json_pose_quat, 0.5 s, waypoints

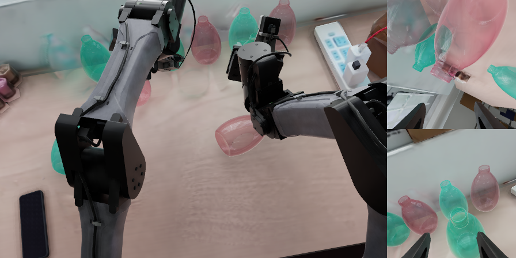R 523 -138 134, 95 -16 -27, -23 -94 -26, 61. L 528 166 164, 43 66 -61, -87 13 -47, 62. Camera -8 13 706, 52 1 -85, -15 -98 -11
{"right": {"position": [0.523, -0.138, 0.134], "rotation": [0.030, -0.777, 0.173, -0.605], "gripper": 0.061}, "left": {"position": [0.528, 0.166, 0.164], "rotation": [0.434, -0.655, 0.614, 0.077], "gripper": 0.062}}

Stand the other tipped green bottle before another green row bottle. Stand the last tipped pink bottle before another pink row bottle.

{"right": {"position": [0.466, -0.150, 0.106], "rotation": [0.068, -0.851, 0.359, -0.379], "gripper": 0.062}, "left": {"position": [0.512, 0.229, 0.159], "rotation": [0.291, -0.875, 0.385, -0.040]}}
